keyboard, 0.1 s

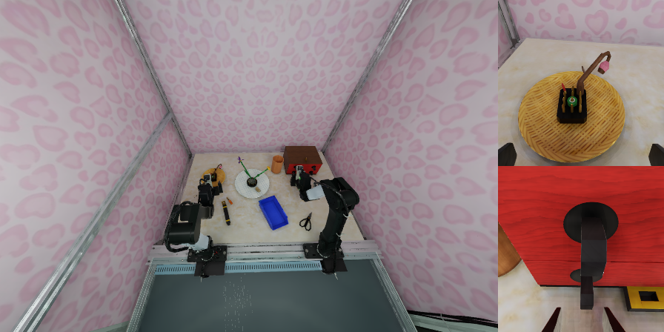R 327 839 609, -1 43 90, 100 0 1, 30. L -243 777 508, -9 33 94, 99 -4 11, 94. Camera 887, 0 77 64, 100 1 0

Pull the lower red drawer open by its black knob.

R> a1 f1 w2 x1
